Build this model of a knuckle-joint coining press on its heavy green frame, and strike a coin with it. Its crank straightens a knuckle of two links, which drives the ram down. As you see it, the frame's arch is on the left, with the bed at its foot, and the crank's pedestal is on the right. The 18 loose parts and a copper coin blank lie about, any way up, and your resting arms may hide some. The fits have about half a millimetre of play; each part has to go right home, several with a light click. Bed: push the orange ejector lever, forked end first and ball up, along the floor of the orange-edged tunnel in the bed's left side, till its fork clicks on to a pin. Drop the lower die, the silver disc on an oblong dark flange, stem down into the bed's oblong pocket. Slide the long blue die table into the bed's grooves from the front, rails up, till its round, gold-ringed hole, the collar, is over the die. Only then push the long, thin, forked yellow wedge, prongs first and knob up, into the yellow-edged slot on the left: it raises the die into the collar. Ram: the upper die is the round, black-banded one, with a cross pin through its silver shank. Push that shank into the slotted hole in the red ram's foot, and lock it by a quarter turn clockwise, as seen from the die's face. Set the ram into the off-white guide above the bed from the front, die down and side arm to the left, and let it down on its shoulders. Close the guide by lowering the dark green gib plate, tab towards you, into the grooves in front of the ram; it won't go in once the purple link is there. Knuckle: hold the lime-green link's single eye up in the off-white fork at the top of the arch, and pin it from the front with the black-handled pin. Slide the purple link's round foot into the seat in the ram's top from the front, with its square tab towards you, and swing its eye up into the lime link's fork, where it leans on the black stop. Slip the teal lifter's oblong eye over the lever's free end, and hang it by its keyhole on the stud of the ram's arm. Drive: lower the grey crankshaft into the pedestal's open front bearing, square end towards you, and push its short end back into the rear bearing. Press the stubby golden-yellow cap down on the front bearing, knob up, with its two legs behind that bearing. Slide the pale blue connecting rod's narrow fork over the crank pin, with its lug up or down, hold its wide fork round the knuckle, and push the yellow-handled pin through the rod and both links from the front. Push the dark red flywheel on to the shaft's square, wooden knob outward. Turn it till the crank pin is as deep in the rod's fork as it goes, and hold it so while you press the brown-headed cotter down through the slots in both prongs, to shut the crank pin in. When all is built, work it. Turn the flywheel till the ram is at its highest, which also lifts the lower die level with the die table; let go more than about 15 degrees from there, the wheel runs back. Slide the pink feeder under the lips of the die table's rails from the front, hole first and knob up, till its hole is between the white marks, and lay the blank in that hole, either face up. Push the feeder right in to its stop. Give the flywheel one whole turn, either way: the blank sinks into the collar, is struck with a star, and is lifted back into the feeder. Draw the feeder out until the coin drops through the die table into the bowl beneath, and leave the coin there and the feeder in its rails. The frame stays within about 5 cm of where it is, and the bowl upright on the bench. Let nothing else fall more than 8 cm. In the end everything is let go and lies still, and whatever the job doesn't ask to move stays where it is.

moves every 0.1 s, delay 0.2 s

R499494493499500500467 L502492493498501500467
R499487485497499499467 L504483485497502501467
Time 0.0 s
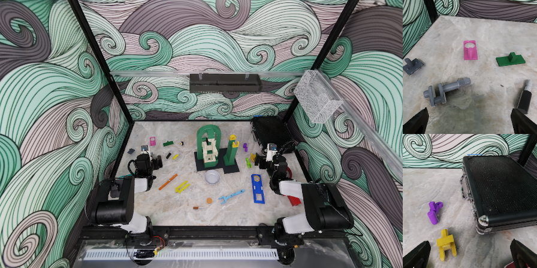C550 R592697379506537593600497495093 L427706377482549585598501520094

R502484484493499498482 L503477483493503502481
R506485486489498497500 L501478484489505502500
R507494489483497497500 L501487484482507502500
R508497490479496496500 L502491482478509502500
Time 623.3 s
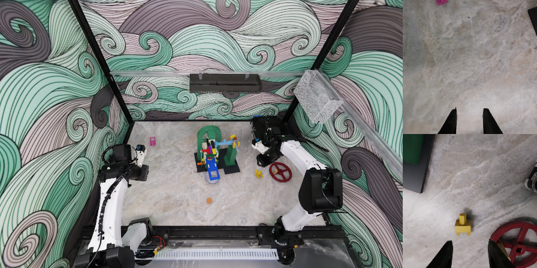C550 R582699367493599511586501551042 L434677339506588547599500487030

R499506488474501485500
R501510484478501486500
R504510480481501489500
R507509480486501492500
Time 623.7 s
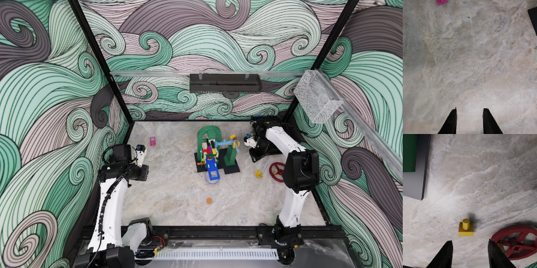C550 R578702371505599490586501551042 L434677339506588547599500487030

R507507484491501495500
R507507486493501496500
R506510486494500497500
R505513485493500497500
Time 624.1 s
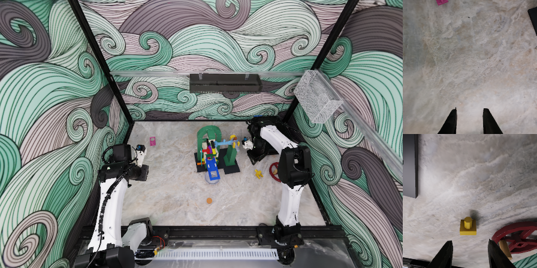C550 R579704369510598484586500550042 L434677339506588547599500487030

R505515486494500498500
R504513488495500498500
R504510490495500498500
R504507490495500498500
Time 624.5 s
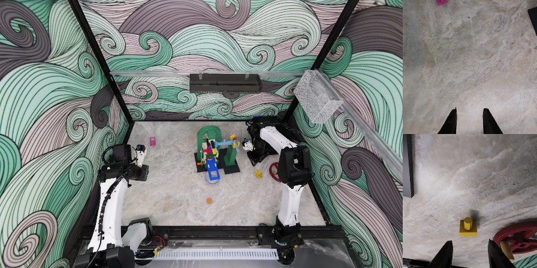C550 R579706368511598482587500550042 L434677339506588547599500487030

R504506490495500498500
R504505490495500498500
R503505490495500498500
R503505491496500499500
R502504492496500499500
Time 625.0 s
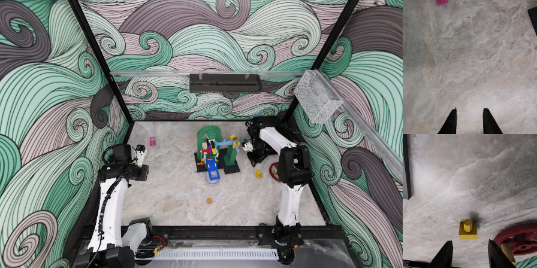C550 R580707368511598481587500550042 L434677339506588547599500487030

R502501494
R501499497
R501499497
R501499498
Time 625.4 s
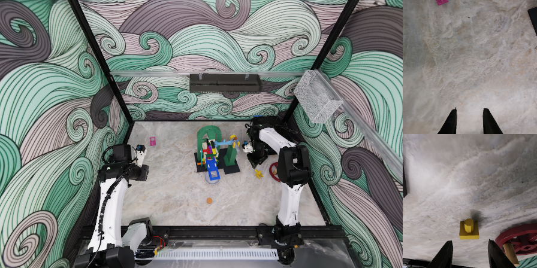C550 R580709366512597478587500550042 L434677339506588547599500487030

hold
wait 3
R502505499
R504510497
R504514497
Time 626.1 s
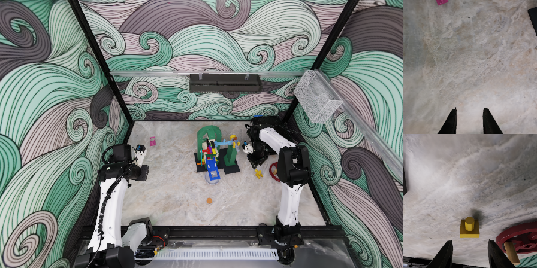C550 R580709365512597477587501550042 L434677339506588547599500487030

R503514501503500501500
R501510505505500501500
R501508507505500501500
R501506508506500501500
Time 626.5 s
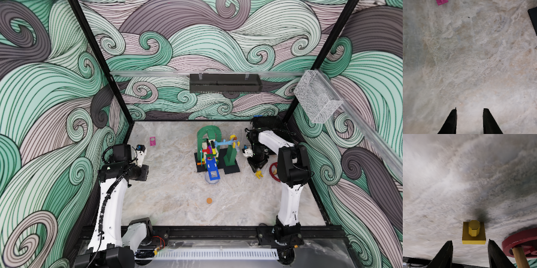C550 R581714361513595473587502550042 L434677339506588547599500487030

R501504508505500501500
R501504508505500501500
R501503508505500501500
R501503507504500501500
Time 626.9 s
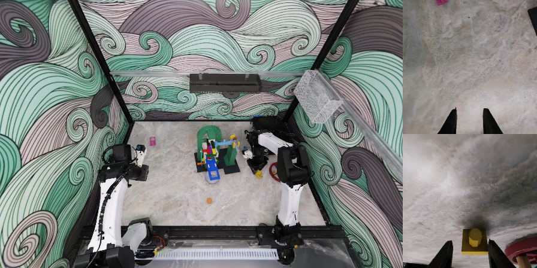C550 R581716361513596474587502550042 L434677339506588547599500487030

R501503506504500501500
R501501507504500501500
R501500507504500501500
R501499507504500501500
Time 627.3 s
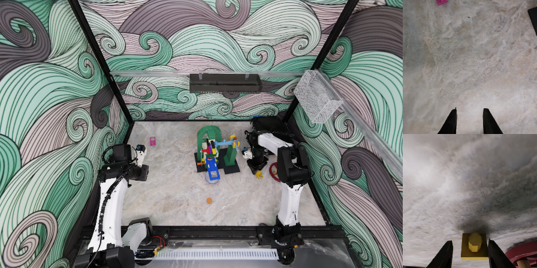C550 R581718361513596475587502550042 L434677339506588547599500487030

R501498507504500501500
R501498507504500501500
R501498506503500501500
R501497505
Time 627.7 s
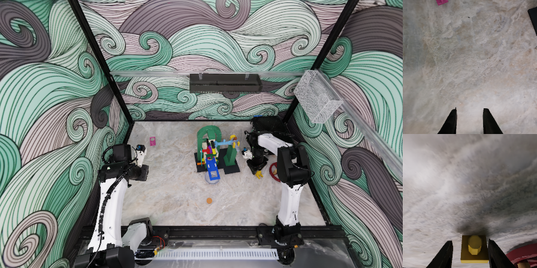C550 R581718362513596476587501550042 L434677339506588547599500487030

R501497503
R500497502
R500497502
R499497501
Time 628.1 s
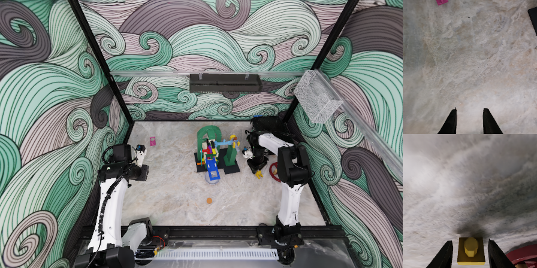C550 R582718362512596477587501550042 L434677339506588547599500487030

R499497501
R499498501
hold
hold
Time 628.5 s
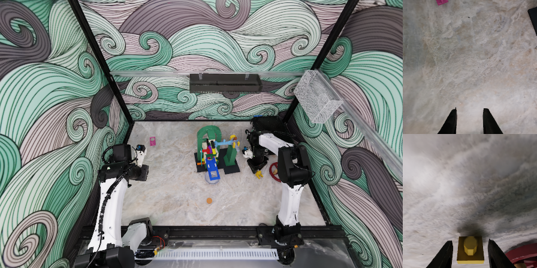C550 R581717363512597478587501550041 L434677339506588547599500487030

hold
R500499500500500500460
R500499500500500500460
R500500500500500500481
R500500500500500500488
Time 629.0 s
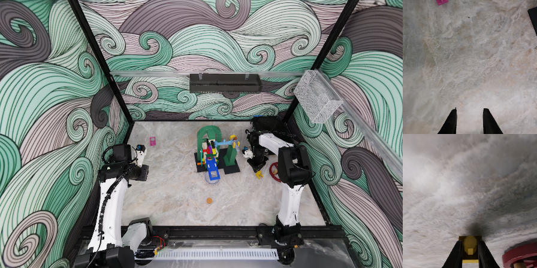C550 R581717363512597478587501550012 L434677339506588547599500487030

R500500500500500500488
R500499500500500500488
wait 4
R500498500
R500496500
R500491500
R500487500
R498473501504500500490
R497462502508501500490
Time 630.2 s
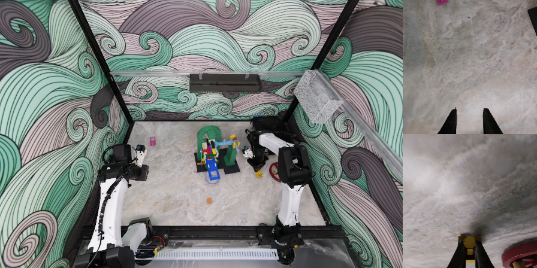C550 R581716363512597479587500550012 L434677339506588547599500487030

R496458504515502501490
R496460507520503501490
R496469508522505501490
R494480510523505501490
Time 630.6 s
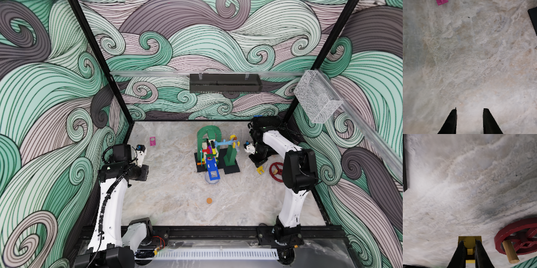C550 R581702365510599493587495549012 L434677339506588547599500487030

R492486513524506502490
R490487517526506503490
R489483520528506504490
R488480523530506505490
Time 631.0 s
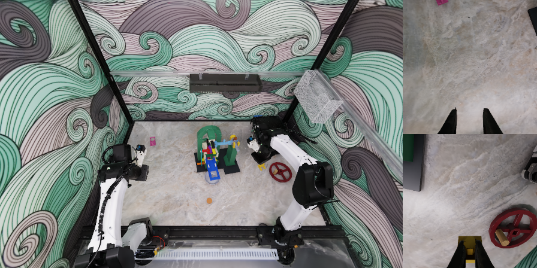C550 R580694365507599514589487544013 L434677339506588547599500487030

R486478524530506506490
R485476524530507507490
R483475524530506508490
R483473523529506509490
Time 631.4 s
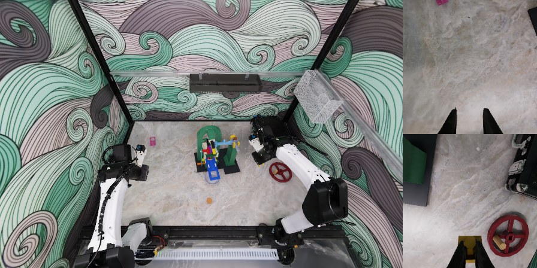C550 R577688367503592539591481537013 L434677339506588547599500487030

R484473523528506510490
R485471523527506510490
R486472522526506510490
R486471521525505510490
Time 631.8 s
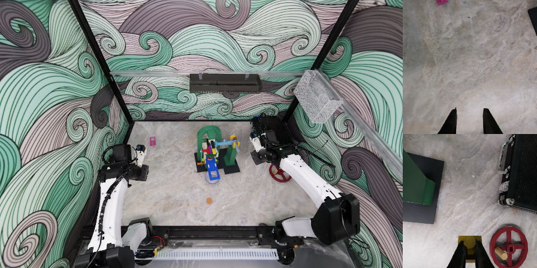C550 R573681369498581559593480529013 L434677339506588547599500487030

R488469521525505511490
R489467521525505511490
R492468520524506510490
R493468519523505510490
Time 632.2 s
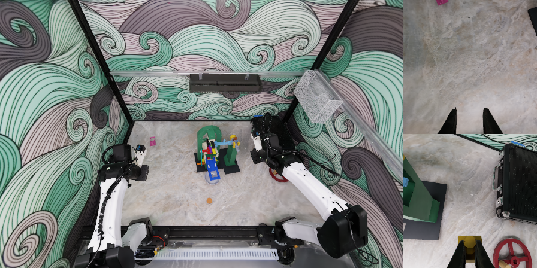C550 R571674371495568573596482523013 L434677339506588547599500487030

R495471518520505509490
R496472517519505508490
R496474516517505507490
R497477514516504507490
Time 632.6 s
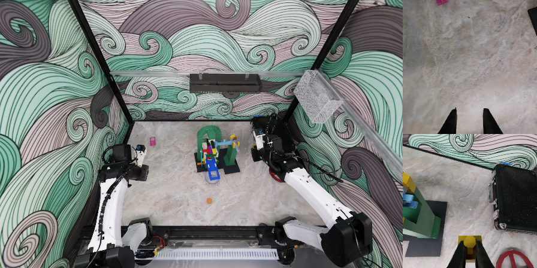C550 R570668373494556582597485518013 L434677339506588547599500487030

R497478513515504507490
R497478512514503507490
R497478512514503506490
R497478512514503506490
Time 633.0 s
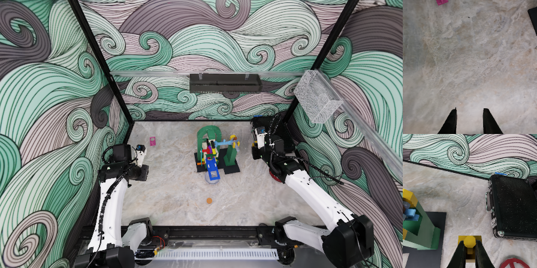C550 R571664374494549587598486515013 L434677339506588547599500487030

R496478511514504506490
R495477511514504507490
R494476510514503507490
R493475510514503507490
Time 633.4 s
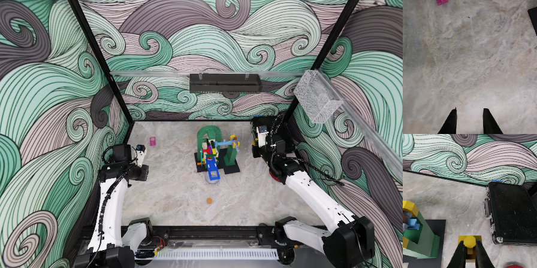C550 R570661376494543590598487513013 L434677339506588547599500487030

R490475509514502507490
R487475508513502508490
R485475507512501508490
R484475507511501508490
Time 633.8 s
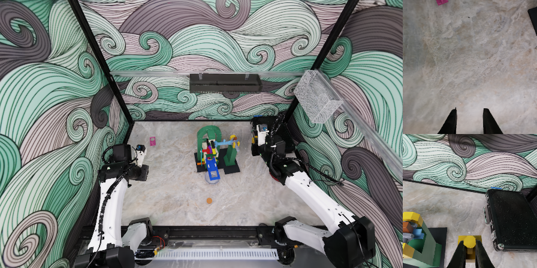C550 R568657376493537593599489512013 L434677339506588547599500487030

R482475507511501508490
R481474507511501508490
R480473508510500509490
R480473508510500509490
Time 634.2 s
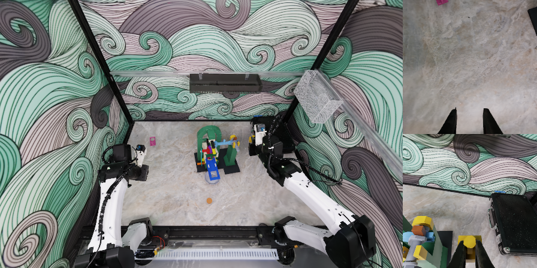C550 R564656376491534593599490513013 L434677339506588547599500487030

R479475508509500509490
R478477507508500508490
R478479507508500508490
R478480506507500508490
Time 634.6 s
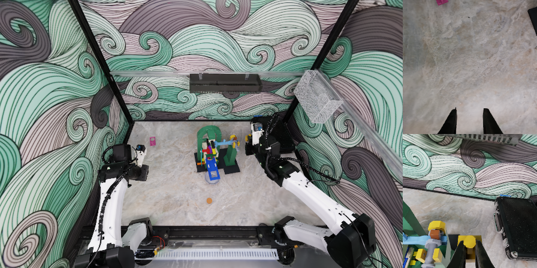C550 R559653375488532594599493515013 L434677339506588547599500487030

R478482505507500508490
R478483505506500508490
R484484506506501508490
R485486507506501508490
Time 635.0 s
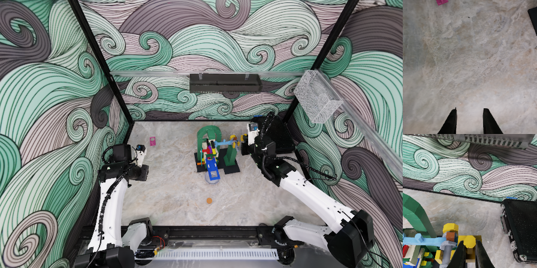C550 R553651374484531594598495518013 L434677339506588547599500487030

R486487506506501507490
R484488506506500507490
R486487506506501507490
R488488507506501507490
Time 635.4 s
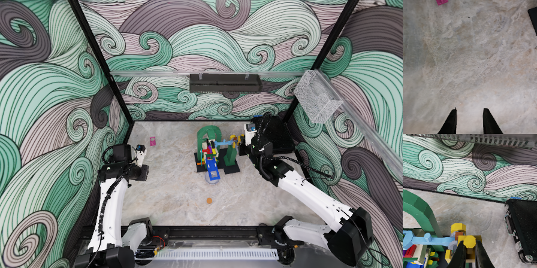C550 R550652373483532593598496519013 L434677339506588547599500487030

R489490507506501507490
R489492507506501507490
R489493507506501507490
R490494507506501507490
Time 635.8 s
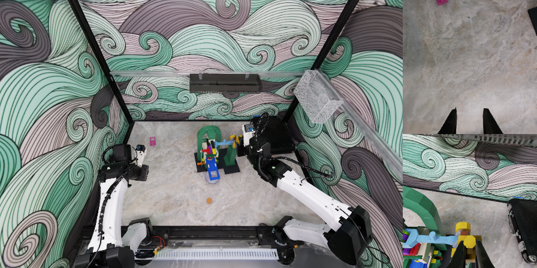C550 R548652373482531593598496520013 L434677339506588547599500487030

R492495507505502506490
R493496506505502506490
R493497506505502506490
R493497506505502505490
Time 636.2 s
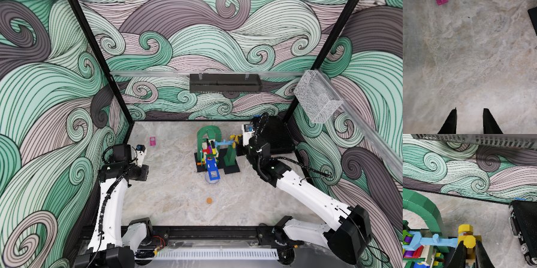C550 R548651373482530594598497520013 L434677339506588547599500487030

R494497506504501505490
R495496506504501505490
R497493504504501504490
R498492503504501504490
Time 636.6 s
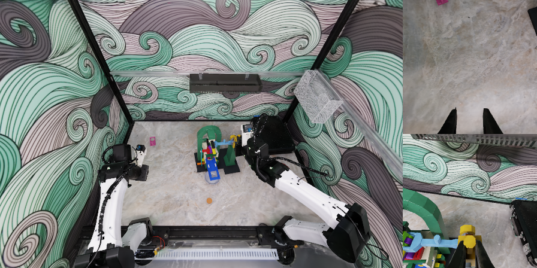C550 R546653374482529594598499519013 L434677339506588547599500487030

R498493502503500502490
R499497501
hold
hold
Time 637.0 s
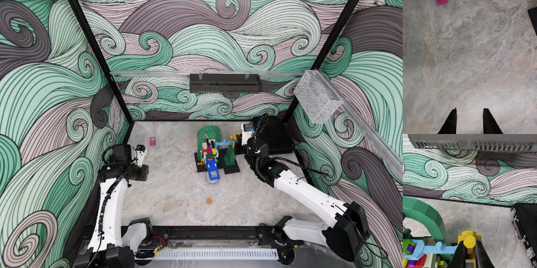C550 R546650375482525595598502518013 L434677339506588547599500487030

R500502500
R500502500
hold
R500504500
R500506500
R499508500
R499507500499499499490
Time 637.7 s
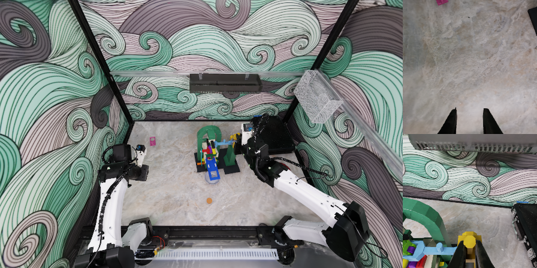C550 R546651375482525595598501518013 L434677339506588547599500487030

R499506500
R499505500
R499505499
R499504498
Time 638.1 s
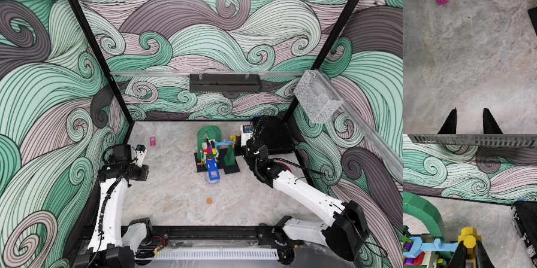C550 R546654375482527595598501518013 L434677339506588547599500487030

R499500498
R499498498
R498495499
R498495499
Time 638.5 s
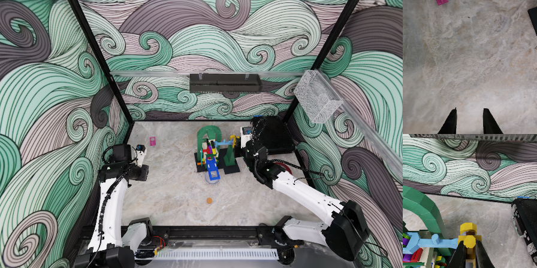C550 R546656374482527595598500518013 L434677339506588547599500487030

R498496499
R498496499
R499496499
R499497499
R500497499
R500498499
